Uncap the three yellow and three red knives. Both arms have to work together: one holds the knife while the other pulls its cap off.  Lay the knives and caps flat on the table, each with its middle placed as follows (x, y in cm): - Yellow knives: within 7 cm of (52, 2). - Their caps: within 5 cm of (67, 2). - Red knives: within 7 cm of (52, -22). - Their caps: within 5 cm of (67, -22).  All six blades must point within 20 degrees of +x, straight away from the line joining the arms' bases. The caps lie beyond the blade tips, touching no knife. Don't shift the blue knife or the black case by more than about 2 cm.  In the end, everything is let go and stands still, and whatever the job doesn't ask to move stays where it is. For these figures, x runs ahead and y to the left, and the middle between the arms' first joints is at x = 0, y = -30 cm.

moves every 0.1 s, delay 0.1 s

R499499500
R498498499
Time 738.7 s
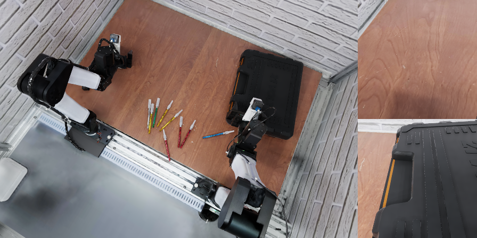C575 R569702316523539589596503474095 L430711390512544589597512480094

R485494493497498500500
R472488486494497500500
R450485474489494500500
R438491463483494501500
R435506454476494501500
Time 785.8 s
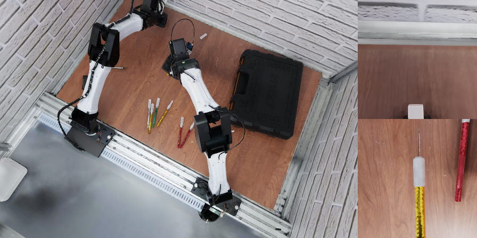C575 R488708363471584546580548464006 L478726448534569564589498455012

R500498501 L491505505500499502515
L491505505500499502515
R500498501 L491505505500499502513
L491504505
L491504505
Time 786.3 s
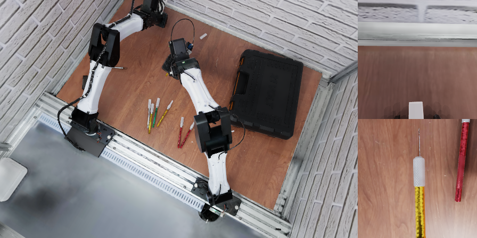C575 R488707363471584546580548464006 L479727449534569564589498455025

L492503505
L492503504
L492503504
L491499502
L490494501
L487474491499498501500
L485454482498498500500
L485439460493499495500
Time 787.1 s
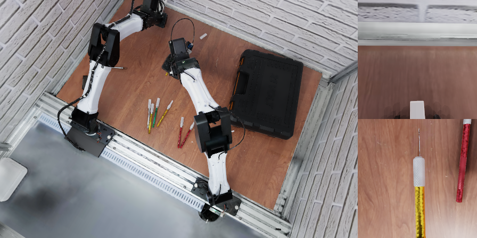C575 R488707363470583547580549464006 L478727447534570563589498454025

L489425447491500488500
L495431434487500481500
L502445427483501476500
L506465422479502474521
L508478418476502474521
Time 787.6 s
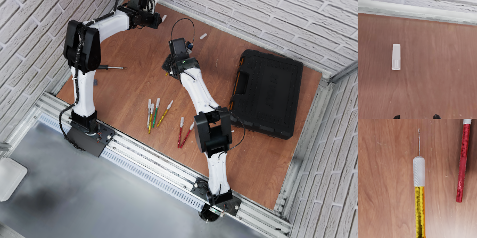C575 R488707363470583547580549464006 L473707425543573553588480456030

L510479416475502473511
L513471418477502471500
L514465420479502470500
L517463420479503469500
L520467427481503471500
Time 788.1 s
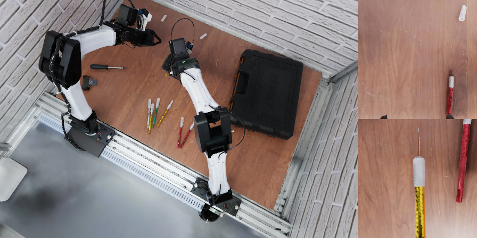C575 R488707363470583547580549464006 L472705393564571530577444469046

L521472434482504474500
L526482456487503480500
L530490475492502485500
L533497492496501490500
L534504500498501493500
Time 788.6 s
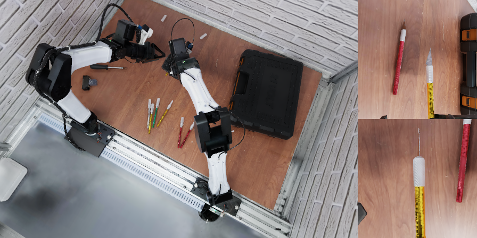C575 R488707363470583547580549464006 L480701373579559516561423480046

L532511503498500496500
L531509507500500496500
L527500510503499496500
L523496512504499496500
L516493510503498497500
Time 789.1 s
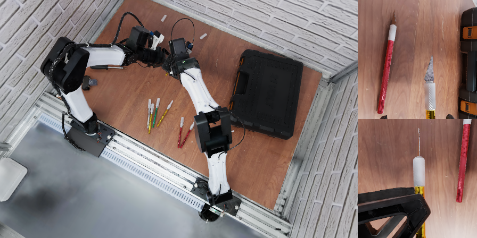C575 R488707363470583547580549464006 L490709372581558513559421482046

L512492508503499497500
L508491506502499498500
L506491504
L505491504
L505492503
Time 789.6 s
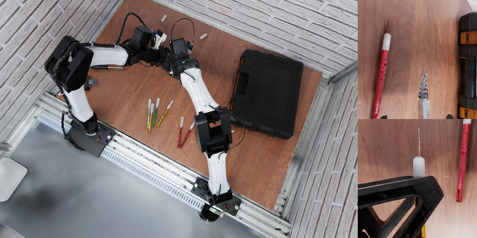C575 R488707363470583547580548464006 L493710374581556514558421482046

L504492503
L504492503
L505492503
L505492503
L505492503
L504492502
L504492502
L504493502
L503494502
L503494502
L503495501
L502495501
L502495501
L502495501
L502495501
L502495501
L502495501
L502496501
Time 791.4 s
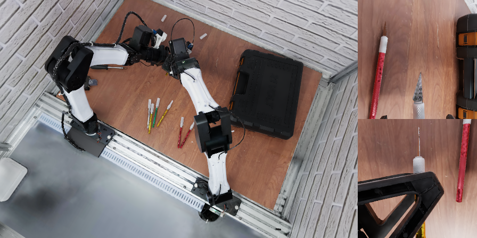C575 R488707363470583547580548464006 L494709374582556515558420481046

L501497500
L501498500
hold
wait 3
L499498501500500500460
L499497502500500500460
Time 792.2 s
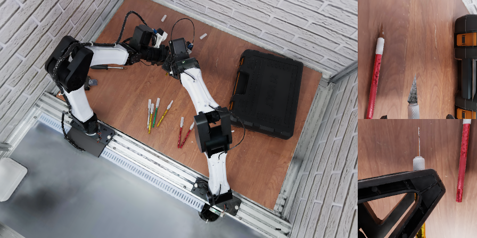C575 R488707363470583547580548464006 L494708375582555515557420481036

L499497502500500500475
L499496501500501499494
L500496501501501499494
L499497501501501499494
L499497501
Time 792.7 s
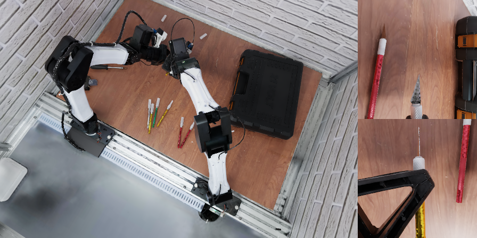C575 R488707363471583547580548464006 L494708375581556515558420482007

L500497501
R500501499499500500522 L499497501
R500501499499500500522 L500496501
R500501499499500500517 L499497501
L499497501
L499497501
L499497501
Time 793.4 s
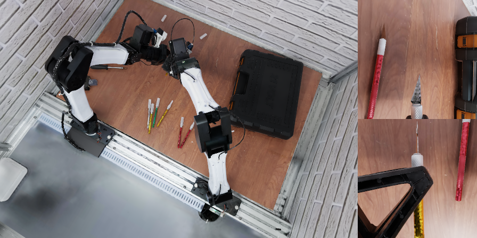C575 R488707363470584546580548464027 L494708375581556515558420483006

L499497501
R501501500 L499497501
R503494496 L500497500
R506487492 L501497499
R510477483 L501497499
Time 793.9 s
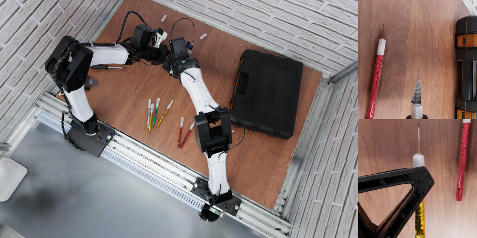C575 R488707362471584546580548463027 L494708375581556515558421482006

R514467475501501499500 L500497500
R518466458501501495500 L492498507502502503495
R520470446501502491500 L485499515504502508494
R523485433499503486500 L467503531507503517494
R522496426498503483500 L451510541509504525494
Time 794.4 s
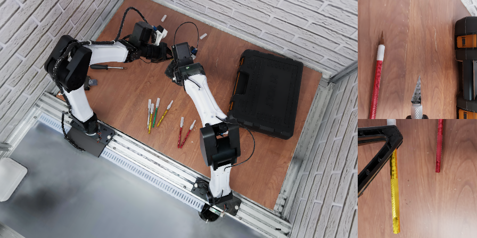C575 R493700349474586544581544462027 L493705378581557516559423477006

R522503423497504481500 L439520547510504532494
R526504424498506481500 L432530544509505538494
R529503425499508480500 L429536539507505541494
R531504424499508480500 L428535538506506542494
R531505424498509480500 L427533539507506541494
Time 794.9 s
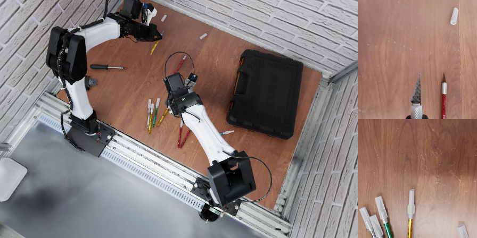C575 R498701318493592539589523461027 L475704402560575528579451463007

R533506424498509480500 L426531540507506541494
R532510434498510481500 L434535533505505537494
R531514443499510483500 L444537527504504532494
R526521464500509487500 L461542514501503523494
R522526479501508491500 L475543505498502516494
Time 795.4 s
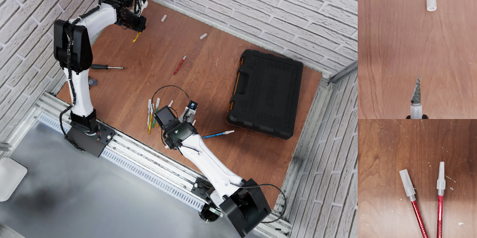C575 R503705291513593535591503458027 L454712420530588538588490454007

R517526492502507494500 L485542502498500510494
R511525498503505497500 L490541502498499506494
R507522501503504498500 L492538501498499505494
R507520500503503498500 L492536499498498504494
R507513501503503498500 L492529497497498504494
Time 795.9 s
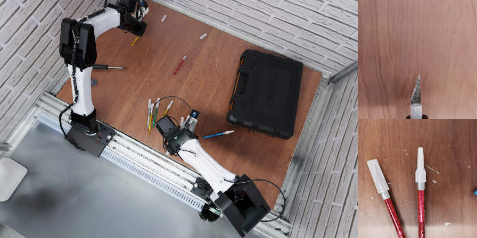C575 R506714288518593533589499455027 L452722422524590538587498452007

R507509500503503498500 L492524495497498503494
R508505499502503497500 L492519495497498503516
R509505498502503497500 L492517494497498503516
R510505497501503496500 L491518493496498504514
R510505496501503496500 L491519492496498504500
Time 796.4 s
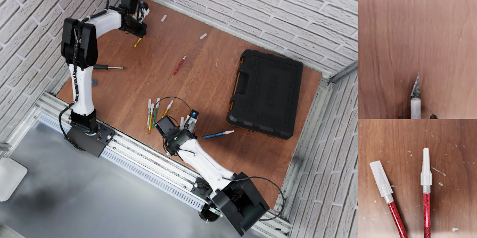C575 R506716289517592535589501454027 L452724423524589539587498452021

R511505496501503496500 L491519491495498504500
R511504496501503496500 L491519491495498504500
R510504496501503496500 L491519491495498504500
R510504496501503496500 L491519491495498504500
R510504496501503496500 L491518490495498504500
R510504496501502496500 L491517490495498504500
R510504496500502496500 L488501486495498504500
R509503496500502497500 L486485481495498504500
R507502497500502497500 L484467476495498503500
